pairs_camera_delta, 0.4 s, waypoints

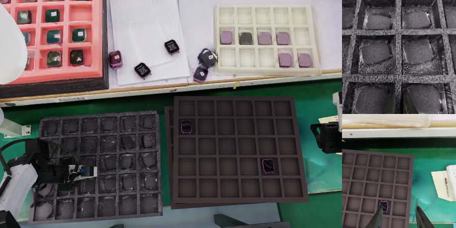R 395 33 671, -6 -28 96, 100 -9 4, 44. L -279 209 885, 63 21 75, 6 95 -32, 10. Camera 949, 0 -30 -95

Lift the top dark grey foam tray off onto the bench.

R: position x=+0 y=+0 z=+0 grip=-1 | L: position x=-3 y=-4 z=+6 rotation rx=+0.0 ry=+0.5 rz=-0.7 grip=-10
